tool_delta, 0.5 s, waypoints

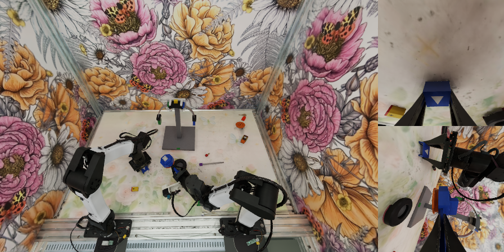R -74 763 372, -62 19 76, -28 -96 0, 7. L -254 869 422, 3 100 -2, 76 -1 65, 39. Camera 887, 0 77 64, 100 0 0

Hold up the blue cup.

R500500500500500500493 L500501500499500500526
